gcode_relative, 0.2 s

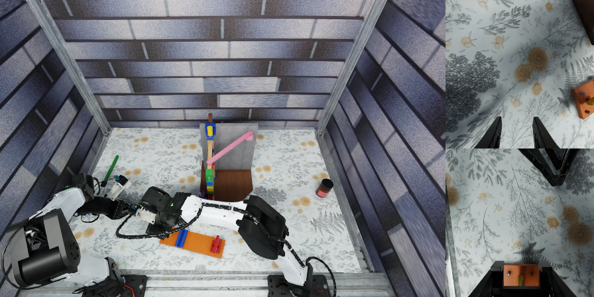R 178 188 84, 9 50 -86, 98 -19 -1, 58. L 254 309 60, 28 -52 -81, -50 -80 34, 35. Camera -122 -53 875, 64 0 -77, 0 -100 0

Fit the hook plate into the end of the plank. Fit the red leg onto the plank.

T1 G91 G1 X-0.3 Y-1.2 Z-14.4 A-1.0 B0.3 C-0.1 S17.0
T2 G91 G1 X0.0 Y0.0 Z0.0 A0.0 B0.0 C0.0 S35.6
